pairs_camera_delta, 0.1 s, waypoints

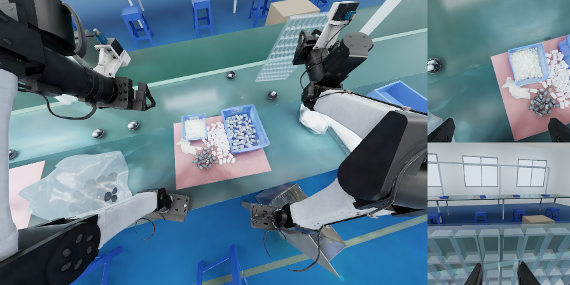R 314 -360 397, -5 -97 25, 100 -6 -3, 36. L -224 -116 347, 10 -5 99, 99 8 -10, 95. Camera 572, -5 -39 -92

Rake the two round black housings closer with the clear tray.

R: position x=-42 y=-29 z=+7 rotation rx=+0.0 ry=-0.2 rz=+0.8 grip=-36 | L: position x=+0 y=+0 z=+0
